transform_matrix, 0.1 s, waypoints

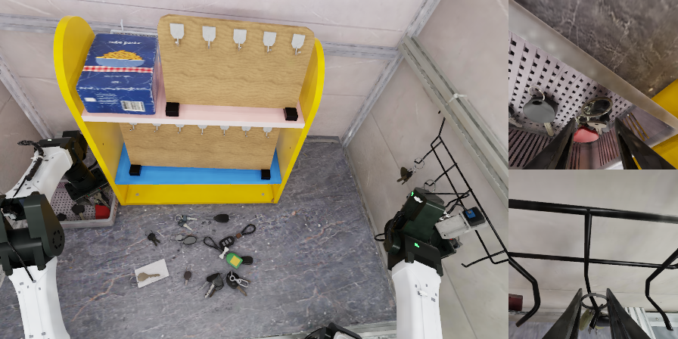R 196 -570 304, 0 -96 -28, -100 -2 4, 32. L 469 348 32, 0 -10 -100, 58 -81 8, 51. Camera 1 2 861, 57 -16 -81, -9 -99 14
right matrix: 0.046 -0.999 0.003 0.196 -0.279 -0.016 -0.960 -0.570 0.959 0.043 -0.279 0.304; gripper: 0.032
left matrix: 0.817 0.577 -0.001 0.469 0.574 -0.813 -0.096 0.348 -0.056 0.078 -0.995 0.032; gripper: 0.051

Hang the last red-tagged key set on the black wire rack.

right matrix: 0.029 -0.999 0.020 0.200 -0.268 -0.028 -0.963 -0.572 0.963 0.023 -0.269 0.307; gripper: 0.022
left matrix: 0.827 0.561 0.025 0.473 0.561 -0.824 -0.078 0.350 -0.023 0.078 -0.997 0.034
